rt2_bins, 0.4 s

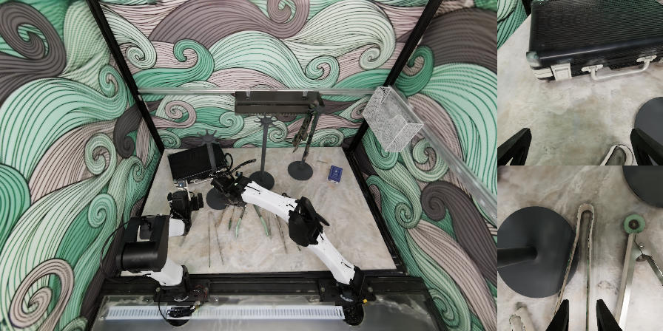R 353 125 74, 42 8 -91, -12 -98 -15, 25. L 377 343 64, 85 16 -51, 18 -98 -1, 94. Camera -130 60 887, 65 0 -76, 0 -100 0

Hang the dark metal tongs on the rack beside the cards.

0 127 128 124 129 128 128 190 128 128 128 128 128 128 0
